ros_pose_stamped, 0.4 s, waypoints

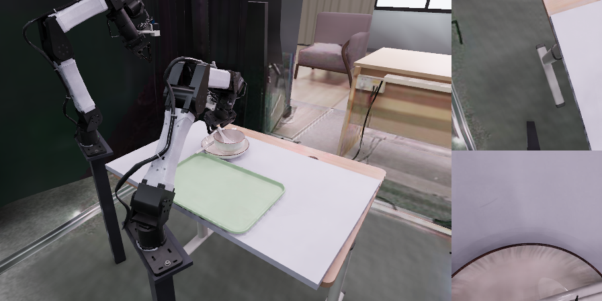R 406 37 77, 4 51 -86, 98 13 13, 57. L 274 355 301, 44 -1 -90, 1 -100 2, 92. Camera -160 -867 578, 49 72 -49, 83 -56 0
right_pose: {position: {x: 0.4061, y: 0.0366, z: 0.0769}, orientation: {x: -0.625, y: -0.735, z: -0.215, w: 0.152}}
right_gripper: {position: 0.0571}
left_pose: {position: {x: 0.2743, y: 0.3552, z: 0.3009}, orientation: {x: 0.974, y: 0.006, z: 0.225, w: 0.007}}
left_gripper: {position: 0.0918}

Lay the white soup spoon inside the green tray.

right_pose: {position: {x: 0.4065, y: 0.0359, z: 0.0763}, orientation: {x: -0.626, y: -0.735, z: -0.213, w: 0.150}}
right_gripper: {position: 0.0521}
